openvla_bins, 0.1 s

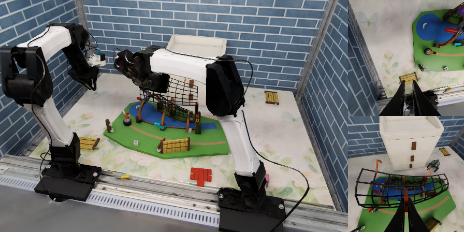R -43 -118 904, 31 0 95, 93 21 -30, 7. L -324 -114 950, 12 62 77, 89 27 -36, 16. Camera 704, 0 -79 -62

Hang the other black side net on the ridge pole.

125 137 132 127 128 126 0 128 128 128 128 128 128 42
